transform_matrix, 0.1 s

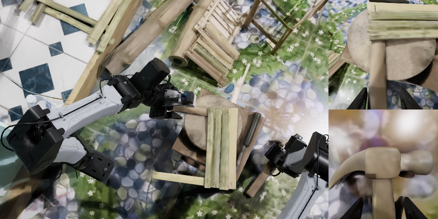R 360 -348 19, 30 -7 -95, -24 -97 0, 61. L 262 86 418, 18 -68 -71, -96 -29 3, 48. Camera 33 27 1363, 21 10 -97, 44 -90 0
right matrix: 0.923 -0.239 0.301 0.360 -0.227 -0.971 -0.075 -0.348 0.310 0.001 -0.951 0.019; gripper: 0.061
left matrix: 0.225 -0.958 0.178 0.262 -0.678 -0.285 -0.677 0.086 0.700 0.031 -0.714 0.418; gripper: 0.048

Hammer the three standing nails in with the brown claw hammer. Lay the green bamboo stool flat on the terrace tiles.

right matrix: 0.920 -0.240 0.310 0.363 -0.228 -0.971 -0.076 -0.348 0.320 -0.001 -0.948 0.013; gripper: 0.058
left matrix: 0.221 -0.953 0.208 0.269 -0.684 -0.303 -0.664 0.088 0.695 0.005 -0.719 0.410; gripper: 0.043
